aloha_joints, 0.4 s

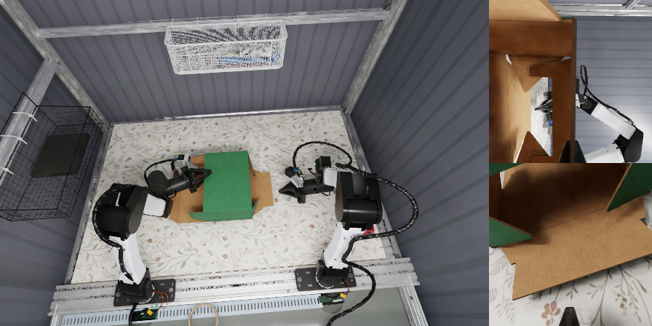R joints -7 110 54 -32 -60 -74, 318 -200 32, 13 86 -49, 94 -26 -22, 0. L joints -12 118 40 80 59 -92, 376 76 122, 33 -95 1, 0 1 100, 2. Camera -87 -37 962, 51 -2 -86, -7 -100 -1
[-0.216, 2.061, 0.704, 1.394, 1.026, -1.609, 0.03, -0.130, 1.924, 0.941, -0.562, -1.054, -1.294, 0.00]

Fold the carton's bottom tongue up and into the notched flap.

[-0.205, 2.082, 0.701, 1.445, 1.037, -1.647, 0.00, -0.140, 2.023, 1.004, -0.521, -1.132, -1.530, 0.00]
